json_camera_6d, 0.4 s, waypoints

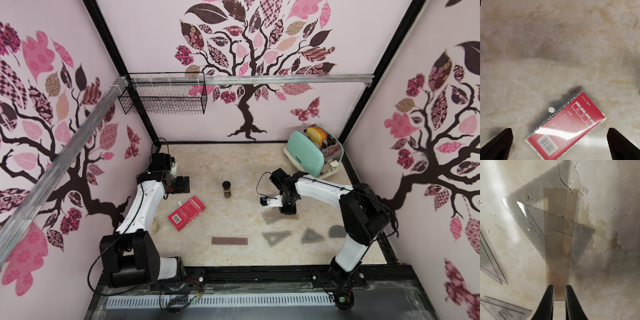R 205 231 885, 2 63 78, 9 -77 63, 12. L -277 118 840, -4 23 97, 100 -8 6, 92. Camera 881, -1 -64 -76
{"right": {"position": [0.205, 0.231, 0.885], "rotation": [-0.996, -0.054, 0.072, 0.087, -0.774, 0.627], "gripper": 0.012}, "left": {"position": [-0.277, 0.118, 0.840], "rotation": [-0.091, -0.971, 0.222, 0.995, -0.080, 0.058], "gripper": 0.092}}

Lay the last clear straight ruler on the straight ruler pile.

{"right": {"position": [0.203, 0.234, 0.883], "rotation": [-0.996, -0.061, 0.068, 0.090, -0.762, 0.641], "gripper": 0.012}, "left": {"position": [-0.277, 0.119, 0.840], "rotation": [-0.091, -0.971, 0.223, 0.995, -0.080, 0.058], "gripper": 0.092}}
